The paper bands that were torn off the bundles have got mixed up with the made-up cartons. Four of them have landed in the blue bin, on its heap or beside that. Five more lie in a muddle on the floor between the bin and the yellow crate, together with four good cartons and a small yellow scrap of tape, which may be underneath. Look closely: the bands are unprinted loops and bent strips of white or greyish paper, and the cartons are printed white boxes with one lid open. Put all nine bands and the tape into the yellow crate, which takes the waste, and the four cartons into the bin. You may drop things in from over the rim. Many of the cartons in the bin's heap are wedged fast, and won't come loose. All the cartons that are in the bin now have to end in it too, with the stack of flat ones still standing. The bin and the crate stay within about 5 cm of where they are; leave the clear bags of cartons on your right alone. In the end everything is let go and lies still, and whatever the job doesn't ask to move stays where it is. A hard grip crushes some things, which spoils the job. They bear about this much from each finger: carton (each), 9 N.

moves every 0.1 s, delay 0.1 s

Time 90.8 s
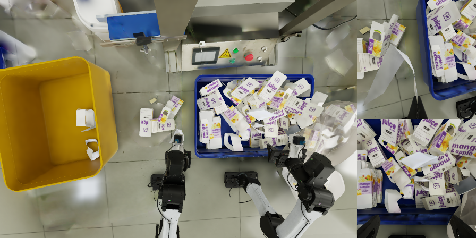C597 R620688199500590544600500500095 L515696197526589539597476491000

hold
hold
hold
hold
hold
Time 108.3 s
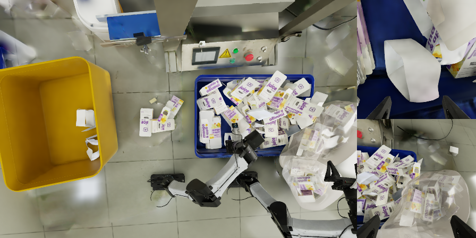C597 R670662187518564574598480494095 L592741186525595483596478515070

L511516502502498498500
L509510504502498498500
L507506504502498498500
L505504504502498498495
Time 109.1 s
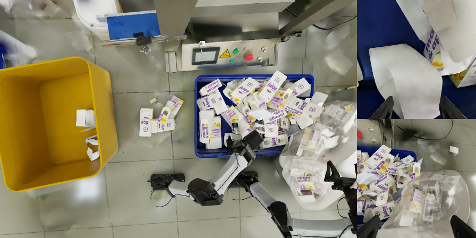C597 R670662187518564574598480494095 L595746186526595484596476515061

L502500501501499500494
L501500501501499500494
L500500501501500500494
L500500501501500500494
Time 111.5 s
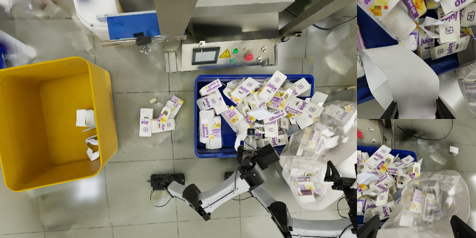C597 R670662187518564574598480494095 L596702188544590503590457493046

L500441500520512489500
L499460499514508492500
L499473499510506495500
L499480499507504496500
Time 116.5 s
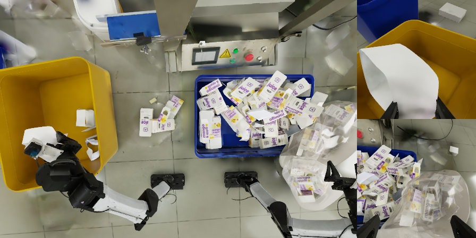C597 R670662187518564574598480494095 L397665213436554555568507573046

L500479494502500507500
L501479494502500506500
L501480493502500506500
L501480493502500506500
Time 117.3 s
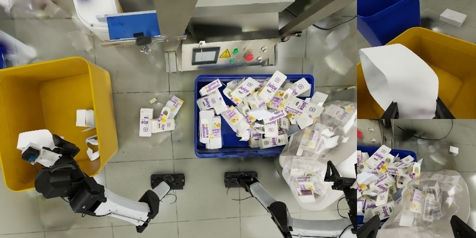C597 R670662187518564574598480494095 L398660212433549556568509573046

hold
L499503500
L499503501
L500503501
L500503501
L500503501
L500503501
L500503501
L500503501
L500503501500500499529
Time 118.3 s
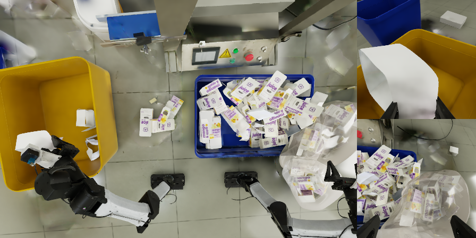C597 R670662187518564574598480494095 L397659212433549556567510573046

L500503501500500499529
L500503501500500499516
L500503501
L500503501
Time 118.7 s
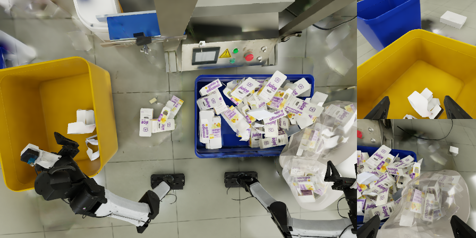C597 R670662187518564574598480494095 L397659212433549556567510573074

L500503501
L500502501
hold
hold
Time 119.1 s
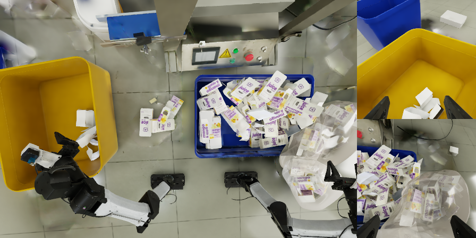C597 R670662187518564574598480494095 L397660212433549556567510573074

hold
L502501504500502499500
L509504515499505499500
L520508530499509499500
L534513549497515498500
L549520566496521497500
L564525577495526496500
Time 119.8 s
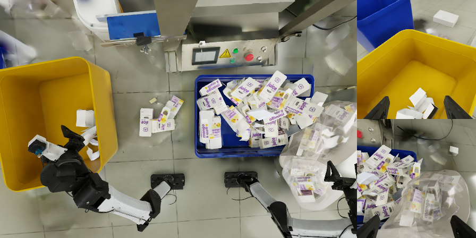C597 R670662187518564574598480494095 L407661223440549563575509565074

L578532584493530496500
L595537587492534496500
L613539585491537497500
L629541578491539497500
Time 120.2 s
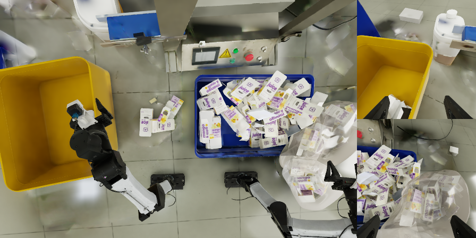C597 R670662187518564574598480494095 L438668250465554577593510535074

L590533549492528498500
L598536542491529498500
L613539536491532499500
L648544532490539500500
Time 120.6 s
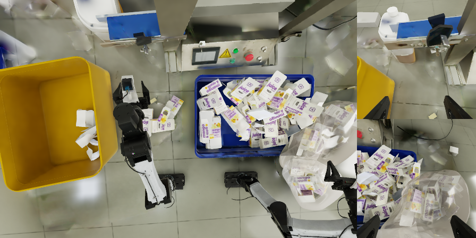C597 R670662187518564574598480494095 L473676265492559580599510503074

L620536521491532499500
L622537508491532500500
L621539496491532501500
L645544482490537502500
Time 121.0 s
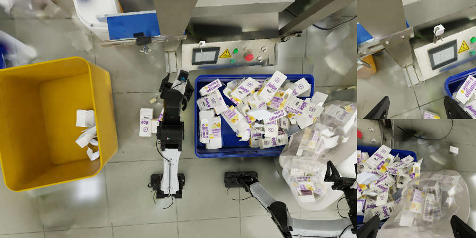C597 R670662187518564574598480494095 L517684269520564574594509467074

L615538482491530501500
L613539471491531501500
L604538463491529502500
L615541449491532504500
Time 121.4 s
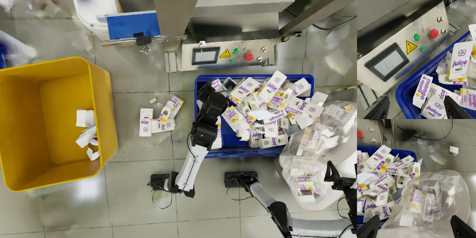C597 R670662187518564574598480494095 L557691260543568560578507437074

L590535457492526503500
L583533451492526503500
L569531451493523503500
L568532446493523504500
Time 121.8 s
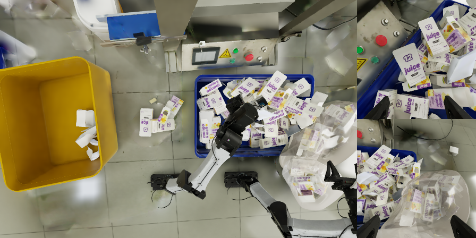C597 R670662187518564574598480494095 L588698243556571543557505418074

L568532442493523504500
L554531449493520504500
L530527468494513504500
L510523486495507504500
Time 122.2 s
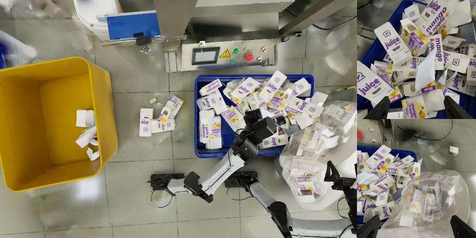C597 R670662187518564574598480494095 L608702226563572528538503407074

L501520496495503503500
L500519497495503503500
L500519496495503503500
L500519497495503503500
L499519497495502503500
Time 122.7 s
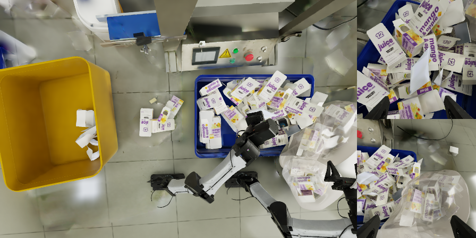C597 R670662187518564574598480494095 L608703225563572527537503407074

L499517497496502503500
L498511498497501503500
L498504499
hold
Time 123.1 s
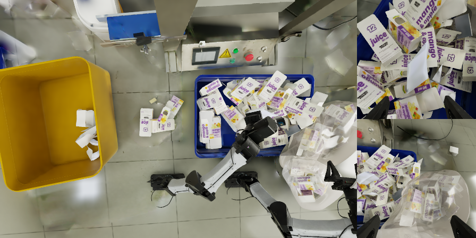C597 R670662187518564574598480494095 L608708224561576523535500406074

L500495501
L501493501
L501493501
L501493501
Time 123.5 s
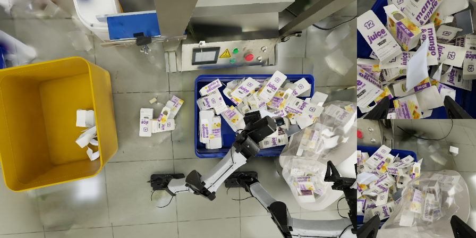C597 R670662187518564574598480494095 L608708224561576523535500406074

L501495501
L500497500
hold
hold
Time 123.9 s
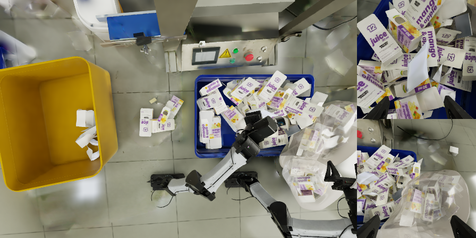C597 R670662187518564574598480494095 L608707224561575524535501406074

hold
L504511501
L507521503
L512534505
L516540506
L515530507
L518528508
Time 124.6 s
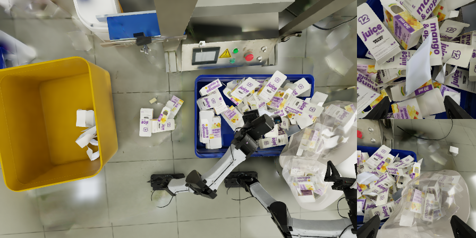C597 R670662187518564574598480494095 L609717226560577522535500406074

L520527507
L521528507
L521530507
L521530508
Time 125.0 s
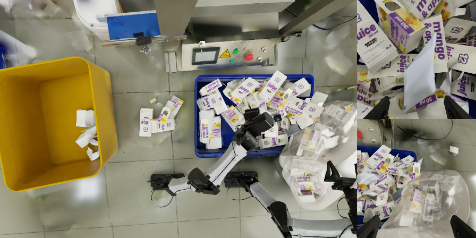C597 R670662187518564574598480494095 L614724227561576523534500406074

L521526510
L520515509502498498500
L517507507503499498500
L513502505503499498500
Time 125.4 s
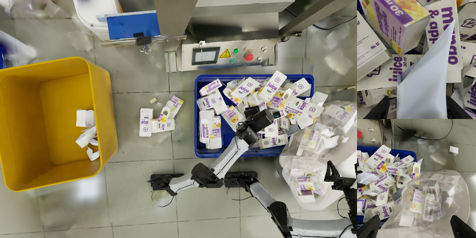C597 R670662187518564574598480494095 L618732229560577522534500406074

L511500505503499498500
L509501504502498498495
L507502503501498499495
L507503502501498499494
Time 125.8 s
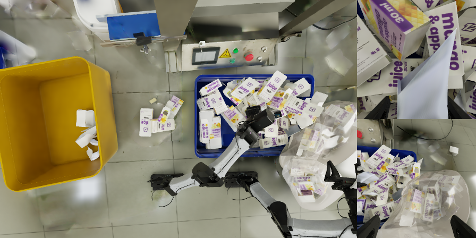C597 R670662187518564574598480494095 L620732230561576523534500406070

L506503502501499499494
L506503501501499500494
L505503501501499500494
L504502500501499500494
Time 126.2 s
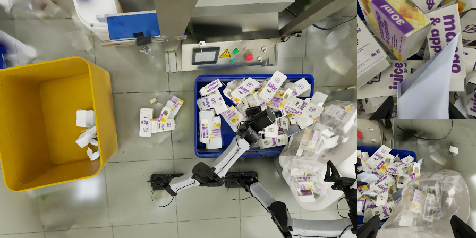C597 R670662187518564574598480494095 L621733230561576523535501406062

L502500500500499500494
L500499501500500500494
L499500501500500500494
L498500501500500500494
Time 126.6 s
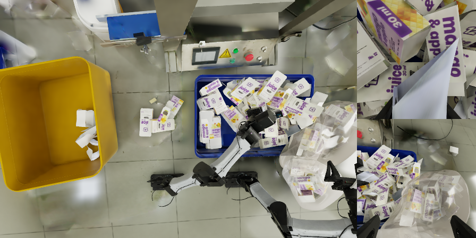C597 R670662187518564574598480494095 L622732230561575524535501406054

L498501500500500500494
L499501500500500500494
L499501499500500500494
L499501499500500500494
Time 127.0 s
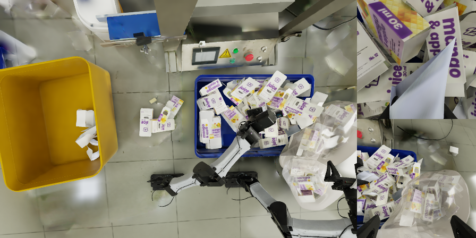C597 R670662187518564574598480494095 L622732230562575524535501406047

L499501499499500501494
L498500499499500501494
L499499499500500500494
L499499499500500500494
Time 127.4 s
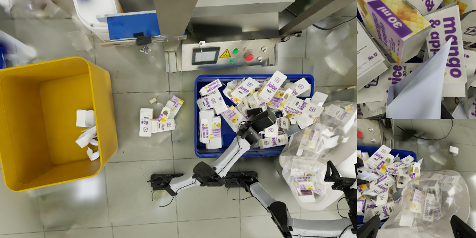C597 R670662187518564574598480494095 L622733230562575524535501406043

L499499499500500500495
L499499499500500500507
L497488498
L496477497501500498500
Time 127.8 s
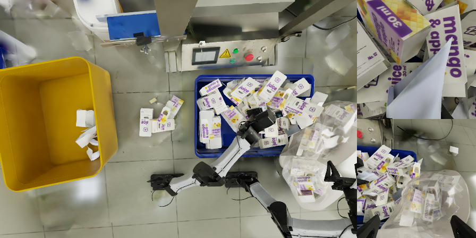C597 R670662187518564574598480494095 L622733230561575524535501406043

L494462496502500497500
L494447495504500496500
L493433495505499493500
L494423497507497491500
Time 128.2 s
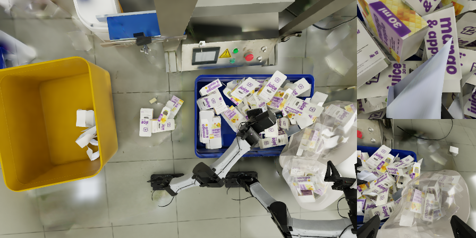C597 R670662187518564574598480494095 L621728229561575524535501406043

L496416499509492487500
L497413500510488485500
L498414501510485484500
L500417502511483483500
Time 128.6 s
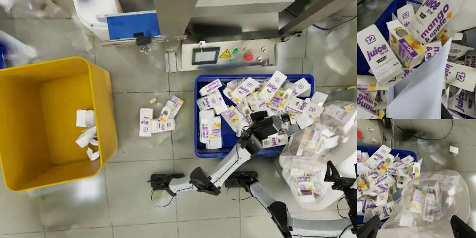C597 R670662187518564574598480494095 L619707229566566535544503410043

L501429502509485485500
L501437503509486486500
L499451504507490489500
L498460503506493491500
